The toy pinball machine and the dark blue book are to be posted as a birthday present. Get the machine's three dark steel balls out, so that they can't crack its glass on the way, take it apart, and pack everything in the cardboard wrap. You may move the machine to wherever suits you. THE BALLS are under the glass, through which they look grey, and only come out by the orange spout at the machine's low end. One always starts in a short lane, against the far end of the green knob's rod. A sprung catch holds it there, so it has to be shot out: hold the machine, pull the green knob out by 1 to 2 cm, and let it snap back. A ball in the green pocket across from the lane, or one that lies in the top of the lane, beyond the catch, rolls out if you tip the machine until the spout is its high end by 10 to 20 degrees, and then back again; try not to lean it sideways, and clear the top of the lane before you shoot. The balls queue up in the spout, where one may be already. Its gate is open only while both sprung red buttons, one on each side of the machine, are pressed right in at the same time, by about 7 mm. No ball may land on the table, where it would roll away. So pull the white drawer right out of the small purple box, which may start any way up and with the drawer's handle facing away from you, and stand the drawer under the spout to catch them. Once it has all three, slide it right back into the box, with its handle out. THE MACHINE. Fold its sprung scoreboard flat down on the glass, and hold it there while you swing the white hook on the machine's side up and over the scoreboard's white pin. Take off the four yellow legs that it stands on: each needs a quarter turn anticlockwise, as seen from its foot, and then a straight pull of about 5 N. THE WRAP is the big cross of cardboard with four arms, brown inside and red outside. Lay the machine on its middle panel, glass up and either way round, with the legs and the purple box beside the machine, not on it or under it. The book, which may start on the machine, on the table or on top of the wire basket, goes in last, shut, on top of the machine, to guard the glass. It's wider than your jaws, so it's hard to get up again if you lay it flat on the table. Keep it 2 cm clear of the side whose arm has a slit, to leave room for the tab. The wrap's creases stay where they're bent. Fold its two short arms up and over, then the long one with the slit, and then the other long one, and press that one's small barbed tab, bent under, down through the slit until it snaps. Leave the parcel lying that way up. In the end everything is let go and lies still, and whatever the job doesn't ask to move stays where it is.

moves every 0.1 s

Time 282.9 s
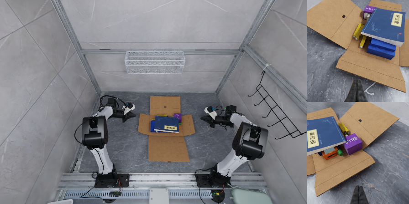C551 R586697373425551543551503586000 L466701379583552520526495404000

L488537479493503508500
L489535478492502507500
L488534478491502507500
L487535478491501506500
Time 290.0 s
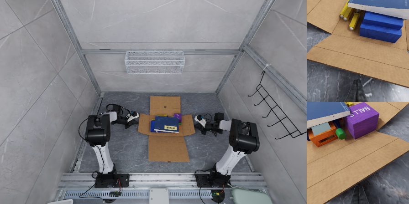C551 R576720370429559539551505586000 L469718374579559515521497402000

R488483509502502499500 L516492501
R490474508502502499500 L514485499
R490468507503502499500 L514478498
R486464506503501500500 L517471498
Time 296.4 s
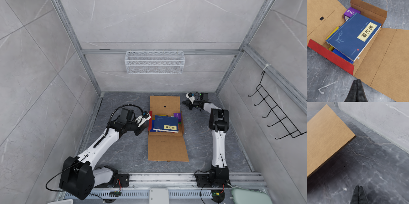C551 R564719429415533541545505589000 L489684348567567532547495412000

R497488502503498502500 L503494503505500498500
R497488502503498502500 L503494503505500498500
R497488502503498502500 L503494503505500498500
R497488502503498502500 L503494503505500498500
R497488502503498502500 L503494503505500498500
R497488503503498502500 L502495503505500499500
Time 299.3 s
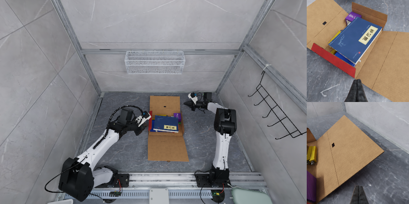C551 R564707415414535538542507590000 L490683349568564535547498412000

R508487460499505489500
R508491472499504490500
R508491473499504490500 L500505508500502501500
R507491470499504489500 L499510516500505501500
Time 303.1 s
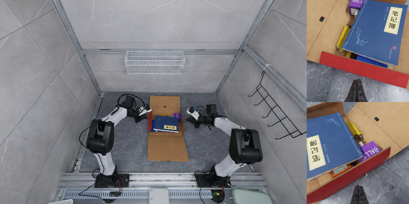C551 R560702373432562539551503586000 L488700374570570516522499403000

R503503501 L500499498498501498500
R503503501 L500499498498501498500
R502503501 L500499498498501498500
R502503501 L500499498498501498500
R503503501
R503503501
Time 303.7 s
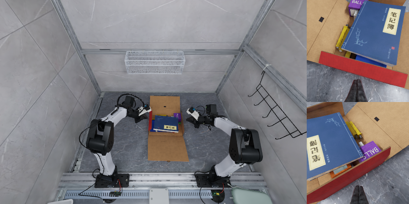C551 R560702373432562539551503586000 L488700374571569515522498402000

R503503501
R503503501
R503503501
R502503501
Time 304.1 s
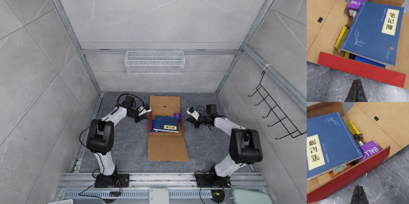C551 R560702373432562539552502585000 L488700373571569514521497402000

R502502501
R501502500
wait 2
R496501500 L504502501500500501500
R491501500499500499500 L508503502499500502500
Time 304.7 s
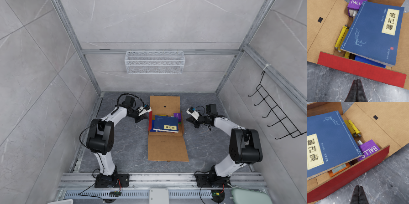C551 R560702373433563539552502585000 L488700374571569514521497402000

R487501501 L511504502
R485500501498500498500 L512505502499499503500
R486500502 L512507501499498505500
R487500503499502498500 L512508503500498506500
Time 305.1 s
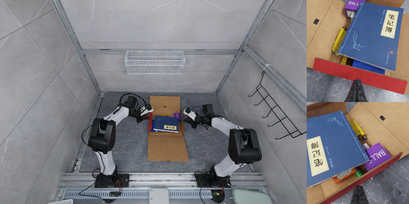C551 R555703372434565537551503586000 L492701373571570511520496402000

R488500505498502496500 L509510504500497506500
R488501506498502495500 L508512505500497507500
R486503505497500494500 L506513505500497507500
R485505503496500493500 L506513505501497507500
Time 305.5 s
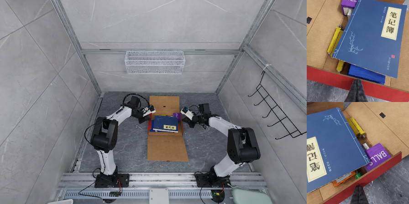C551 R553704373438569538553501585000 L494703373568572510520495402000

R487509500495500493500 L505513505501497506500
R488511499494500493500 L505516505501497506500
R490515498495499495500 L504519504501498505500
R491519497495499497500 L503522504502498505500
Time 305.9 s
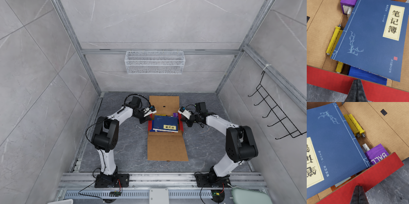C551 R550705375443573537553499585000 L496705374567574511520495402000

R493518495495499498500 L502519504502498505500
R494516495495499499500 L501518502501498505500
R496515493495499499500 L499517499500498505500
R497514493495499498500 L499517498499497505500
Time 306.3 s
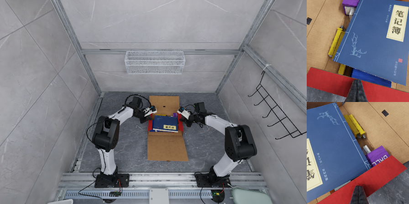C551 R549706375443573537553499585000 L496706375567573512520498402000

R498514492495499498500 L499517498499497505500
R498514492495499498500 L499517497499498505500
R501502490494500498500 L495505496498498505500
R504491489494500498500 L493493494498498504500
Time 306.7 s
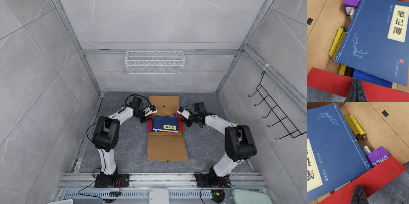C551 R549706375443573536553499585000 L496706375566574512521498402000

R507478488494500499500 L490481490498497504500
R509465489496499499500 L488470487500496503500
R511461507501499503500 L489463484502494501500
R511462525505498507500 L490460483504493499500
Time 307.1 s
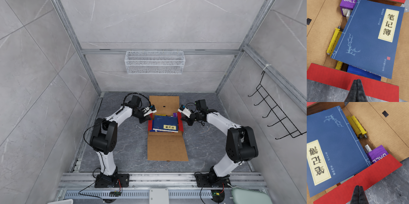C551 R550701374443576533553503585000 L495701372566575511521495402000

R511471533506497510500 L489468481503492499500
R508485536504495511500 L489481476501491499500
R505494536503494512500 L490488474499490498500
R504494539505494513500 L491488475501489498500
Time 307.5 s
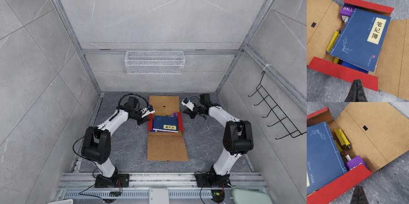C551 R555697388437568537553503585000 L492692364568572516527496404000

R501491528505494511500 L494487486503490498500
R501490530508494511500 L495485488504490498500
R502490535509494512500 L495486487505489497500
R504493544510495514500 L494487480504489497500
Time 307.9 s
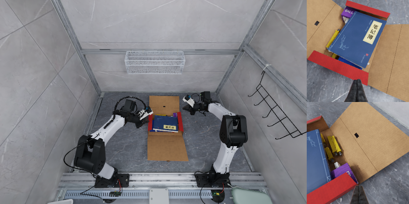C551 R557698398430561537550505586000 L491688358568570522535495406000

R504494534508496511500 L496488486504491498500
R504496532508495511500 L497485488505491497500
R503495534509495512500 L497488487505490497500
R504498542510495513500 L495489480504489497500
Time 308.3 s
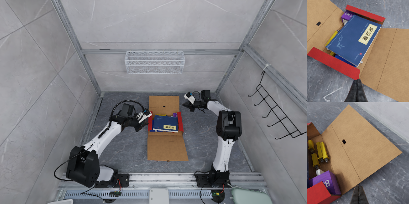C551 R559701409424552539548505588000 L490685352569567527540495409000

R505499530508496511500 L496489487505491497500
R506501529507496511500 L497491497505492498500
R505501531508496512500 L498498504503494500500
R505501537509496512500 L498502504502495501500
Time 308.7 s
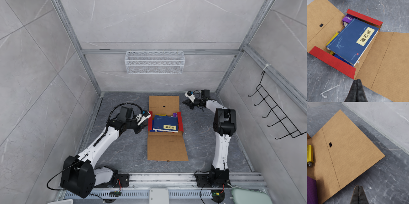C551 R560705418420545540546504589000 L489682349570564531544496410000

R505507532507496511500 L498502503503496501500
R504507525505496510500 L499502503503496501500
R503503520505497509500 L499502503503497501500
R502499516505497508500 L499502502503497501500
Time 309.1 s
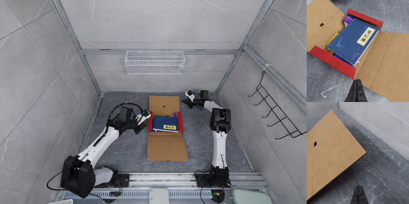C551 R562712427416537540545504589000 L489682349570564531545495411000

R502495512504497506500 L499502503503497501500
R501496509504498505500 L499502503503497501500
R501497505503498504500 L499502502503497501500
R500500503502498503500 L499502502503497501500
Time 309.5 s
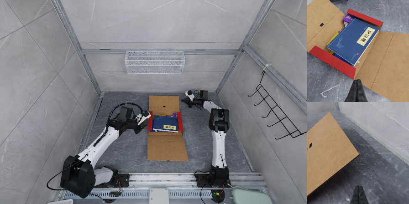C551 R561713430415533540544503590000 L489682349570564531545495411000

R499504503502498503500 L499502503503497501500
R499505503501498503500 L499502503503497501500
R498504503502498503500 L499502503503497501500
R499499503502499502500 L498502503503497501500
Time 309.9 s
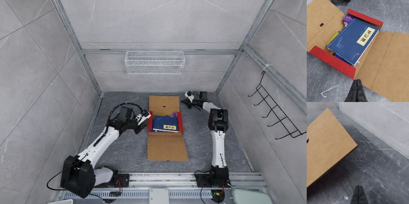C551 R561717430415533540544505590000 L489682349570564532545496411000

R499495503503499502500 L499502503503497501500
R500494502503499502500 L499501502503497501500
R500495502502499502500 L499500502503498500500
R500496501 L499500502503498500500
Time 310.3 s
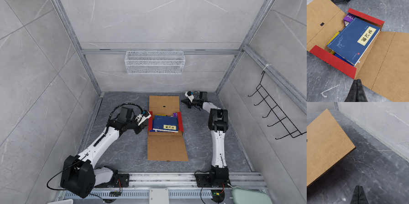C551 R561716431415532541544503590000 L489682350569565532545496411000

R500497500 L499499501502498500500
R500497500 L499499501502498500500
R500497500 L498499502502498500500
R500497500 L498499501503498500500
R500497500 L499499501503498500500
R500497500 L499499501503498500500
R500497499 L499498502503498500500
R500497500 L499498502503498500500
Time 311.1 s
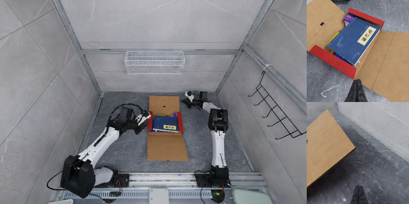C551 R561716431415532541544503590000 L489683350569565532545496411000

R500498500 L499498502503498500500
R500498500 L499498502503498500500
L499498501503498501500
L499498501
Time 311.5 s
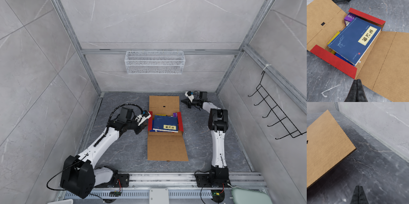C551 R561716431414532541544503590000 L489683350569565533546497411000

L499497501
L499498501
L499498501
L499498500
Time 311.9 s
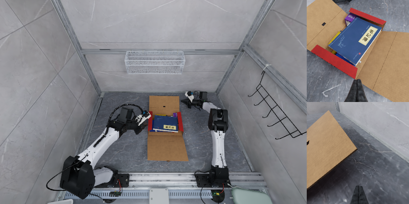C551 R561716431414531540543504590000 L489683350568565534546498411000

L499498500
L499498500
hold
hold
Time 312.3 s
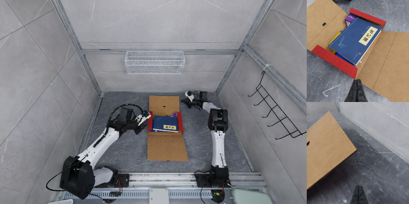C551 R561715431414531540543503590000 L489682350568565534547498412000

hold
hold
hold
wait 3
R495502502 L506501486499497500500
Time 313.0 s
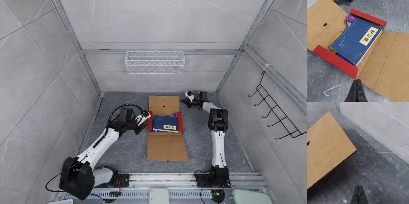C551 R561715431414531540543503590000 L489682350568565535547499412000

R490503504 L511501473499494500500
R487505506 L514500462499492500500
R483505507 L513496465499489500500
R481506507 L512496470499486501500
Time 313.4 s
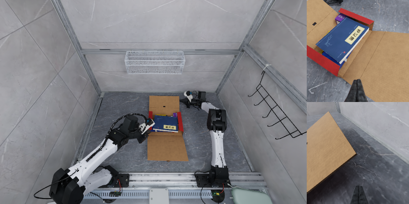C551 R558716432413530539542504591000 L496682335567564537548499412000

R482506508 L512499472498484502500
R484506509 L511501472497483502500
R485506510500502498500 L509502472497482503500
R485506511 L507503473497481503500
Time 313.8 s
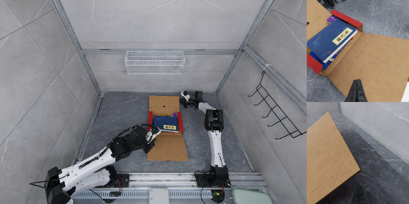C551 R552718434412529538541504591000 L504680322565564540554499416000

R490505508 L504506473497480504500
R494504505 L502505473498480504500
R499503503 L501504474499479504500
R499496502500502497500 L499505475499479503500
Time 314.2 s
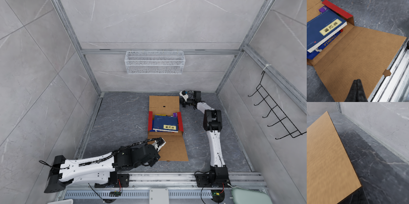C551 R550718435412529538541504591000 L507682309560567543560499420000

R497488501499502496500 L497504476500479502500
R496481499499503495500 L495504476501479502500
R494473497499503495500 L492508476502480502500
R493465495500502494500 L489511476502480502500
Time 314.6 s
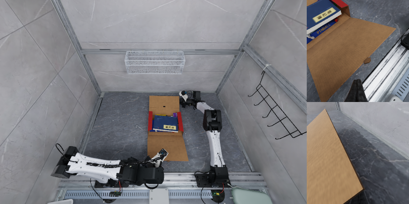C551 R549719434413532538542507590000 L509686293553570548569498427000

R493457494501502494500 L485514479503481502500
R494451490502502494500 L486518489503483501500
R495450485502502494500 L489522499504486501500
R494450477502501495500 L492525508505489501500
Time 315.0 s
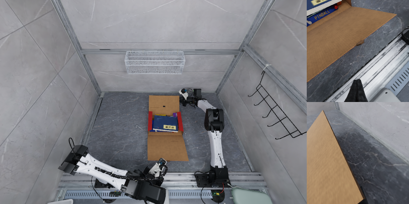C551 R549711432416537539545508589000 L508693286548570553576497435000

R493448473503500495500 L493530513505492502500
R492450470504500496500 L496520512505495502500
R491452469504499496500 L498508510505497501500
R491456467504499496500 L499501508505497501500
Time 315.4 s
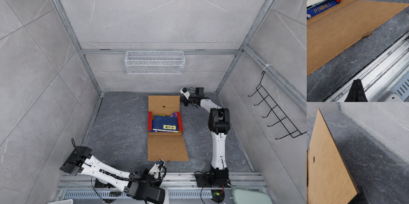C551 R550702424417540540546508588000 L507698286547570554578496437000

R490458466504499496500 L497501509505497503500
R490461463503498495500 L495502510506497504500
R490463462503498495500 L494502510506497505500
R490467460503498495500 L494502510506497505500
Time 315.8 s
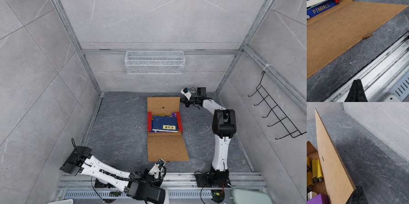C551 R549695415419543540547506588000 L508698286548570554578495437000

R491472457502498495500 L494502510506497505500
R491475456501499495500 L494502510506498505500
R490478456500499494500 L494502510506498505500
R490482455500499493500 L494501508505498504500
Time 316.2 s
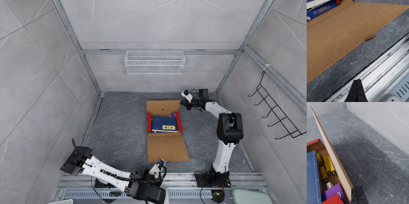C551 R549691404422547541549505587000 L508699287547569555578496438000

R489485454499499492500 L494501507505498504500
R490492453498499492500 L495501507505498504500
R491497454498499492500 L494502507504499504500
R492506455497499492500 L495502506504499504500
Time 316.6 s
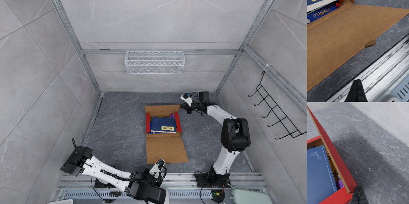C551 R548689393426553541550503586000 L508699287547569555579496438000

R493513456496499492500 L495502506504499504500
R494521459496499492500 L495501506504499504500
R495525461496499492500 L495501506504499504500
R495529465496499492500 L495502506504499504500
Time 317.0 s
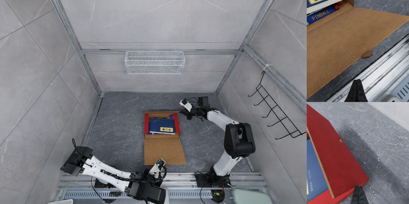C551 R547695384430559540552503586000 L508699287547569555579496438000

R495530470496499492500 L495501506504499504500
R495523477497499493500 L495501506504499504500
R501515489500501493500 L495501506504499504500
R504510496502502493500 L495501506504499504500
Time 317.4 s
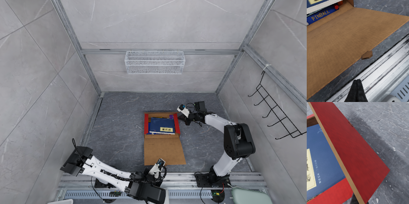C551 R545703377432564535550507586000 L508699287547569556579497438000

R504511496502502493500 L495501506504499504500
R503513495502502494500 L495501506504499504500
R503513495501502494500 L496501505503499503500
R503511496501501495500 L497500503
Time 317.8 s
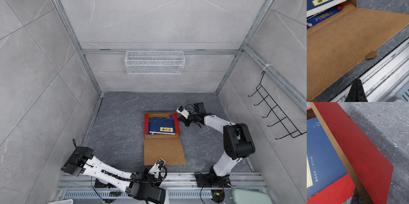C551 R545706376434567535551505586000 L507699288544568558579500439000

R503510498502501496500 L498500502
R503512497501501496500
R503515497501501496500
R502513497501501496500
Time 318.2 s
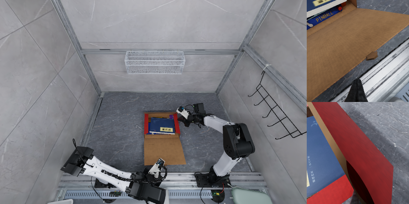C551 R545706377435566536551504586000 L507699288544568558579500439000

R502512496500501496500
R503512495499501496500
R503512494498501496500
R503512494498501496500
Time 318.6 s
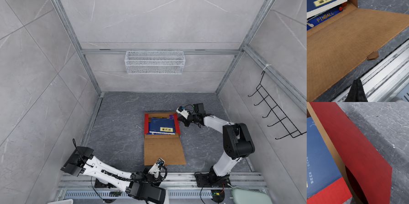C551 R545706377435566537551503586000 L506699289544568558579501439000

R503512494498501496500
R503512494498501496500
R503512494498501496500
R503512494498501496500
R503512494498501496500
R503511493498501496500
